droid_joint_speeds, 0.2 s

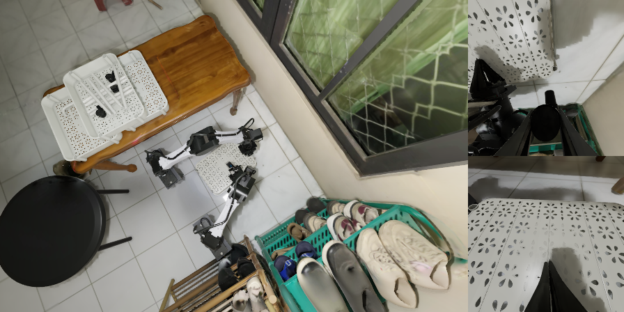R joints 22 170 78 23 -51 -61, 317 44 72, -9 81 -58, 100 9 -3, 0. L joints -18 155 113 -41 20 -100, 470 18 201, 1 -36 -93, 99 -15 7, 33. Camera 236 -124 1402, 12 16 -98, 79 -62 0

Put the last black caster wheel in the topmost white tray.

[-0.02, -0.17, -0.13, -0.05, 0.00, -0.04, 1.00, 0.09, -0.37, -0.35, -0.08, -0.08, 0.19, 1.00]
